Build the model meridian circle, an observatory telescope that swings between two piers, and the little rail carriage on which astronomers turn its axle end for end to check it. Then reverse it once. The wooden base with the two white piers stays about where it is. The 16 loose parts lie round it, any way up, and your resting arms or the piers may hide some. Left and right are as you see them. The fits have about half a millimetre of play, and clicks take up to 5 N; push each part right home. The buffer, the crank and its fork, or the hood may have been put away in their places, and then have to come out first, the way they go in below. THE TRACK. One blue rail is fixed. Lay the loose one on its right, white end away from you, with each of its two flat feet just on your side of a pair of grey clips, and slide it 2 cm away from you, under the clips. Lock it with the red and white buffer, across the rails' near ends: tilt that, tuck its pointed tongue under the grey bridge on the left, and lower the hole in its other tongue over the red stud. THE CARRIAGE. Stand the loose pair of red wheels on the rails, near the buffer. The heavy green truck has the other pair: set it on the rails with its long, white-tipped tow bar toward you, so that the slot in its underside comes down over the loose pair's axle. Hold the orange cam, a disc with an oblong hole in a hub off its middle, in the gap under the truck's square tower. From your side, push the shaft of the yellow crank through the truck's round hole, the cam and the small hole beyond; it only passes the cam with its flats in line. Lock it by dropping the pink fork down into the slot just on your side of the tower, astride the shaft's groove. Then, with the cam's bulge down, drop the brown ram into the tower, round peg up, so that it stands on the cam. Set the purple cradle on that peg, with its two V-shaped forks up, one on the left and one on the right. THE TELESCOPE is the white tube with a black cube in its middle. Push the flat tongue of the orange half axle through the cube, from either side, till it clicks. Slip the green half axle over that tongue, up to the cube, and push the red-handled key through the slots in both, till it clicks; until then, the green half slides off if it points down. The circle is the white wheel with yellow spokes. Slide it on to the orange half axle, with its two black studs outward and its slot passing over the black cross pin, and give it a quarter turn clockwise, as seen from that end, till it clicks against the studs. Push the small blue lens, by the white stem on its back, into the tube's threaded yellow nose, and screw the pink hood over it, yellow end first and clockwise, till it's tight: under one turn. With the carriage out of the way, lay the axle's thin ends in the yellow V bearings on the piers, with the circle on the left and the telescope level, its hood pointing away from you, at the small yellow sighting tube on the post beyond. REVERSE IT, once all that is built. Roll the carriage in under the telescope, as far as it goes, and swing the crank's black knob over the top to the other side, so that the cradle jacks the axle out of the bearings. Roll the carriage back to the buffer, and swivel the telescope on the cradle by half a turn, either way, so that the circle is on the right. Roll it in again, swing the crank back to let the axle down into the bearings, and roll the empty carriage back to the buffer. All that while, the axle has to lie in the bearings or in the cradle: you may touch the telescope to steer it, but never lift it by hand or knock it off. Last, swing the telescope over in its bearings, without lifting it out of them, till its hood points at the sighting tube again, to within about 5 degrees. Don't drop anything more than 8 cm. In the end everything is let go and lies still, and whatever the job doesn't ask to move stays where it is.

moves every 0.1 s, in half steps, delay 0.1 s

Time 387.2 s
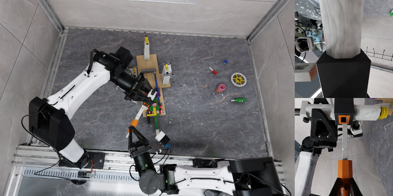C570 R485650273466501594485599494015 L506645298585522452547510587028

L500494500
L500494502
L500494502
L500494502
L500496502
